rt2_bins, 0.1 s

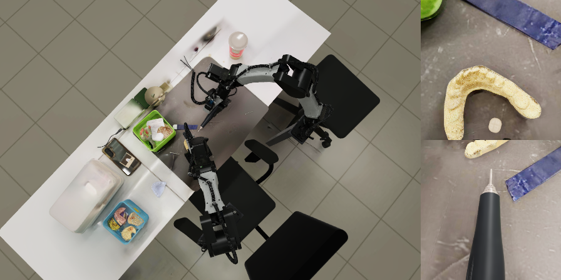R 366 -45 31, -8 75 -66, 100 9 -1, 45. L 315 126 36, 49 -16 -85, -32 -95 -1, 14. Camera 185 169 1133, 9 -10 -99, -75 -66 0

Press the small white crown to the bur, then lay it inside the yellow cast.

0 129 120 140 128 127 129 91 121 131 140 128 129 128 157
